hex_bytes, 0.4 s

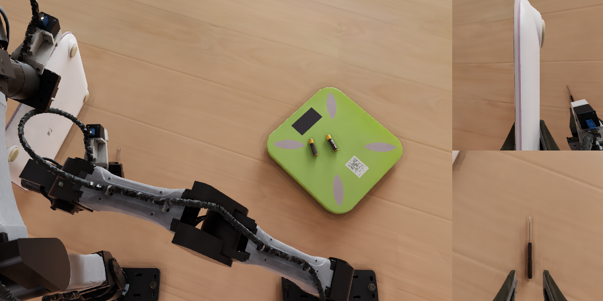R -263 801 258, -1 85 52, 100 -1 4, 29. L -333 586 350, -10 89 44, 92 25 -31, 20. Camera 849, 0 93 36, 100 0 0

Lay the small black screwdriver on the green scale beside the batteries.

7948168B8807801803AD5800800800800800800FFF
